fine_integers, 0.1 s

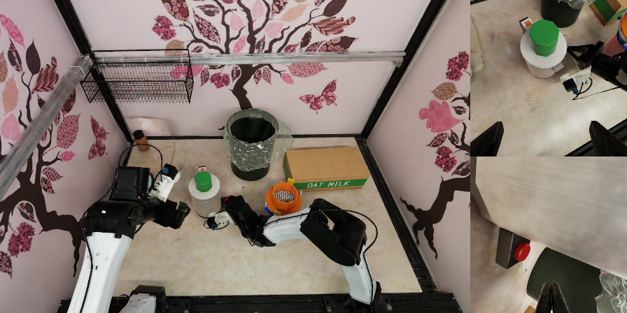R 362 75 78, 85 31 -42, 33 32 89, 0. L 230 239 266, 53 -31 -79, -44 -89 6, 91. Camera -132 62 905, 65 0 -76, -2 -100 -1
36173,7535,7760,10811,18998,10547,0,22990,23873,26632,27325,-6121,9081,9052

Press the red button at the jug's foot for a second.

36173,7535,7760,10811,18998,10547,0,23463,24816,29021,27034,-6008,10878,9039
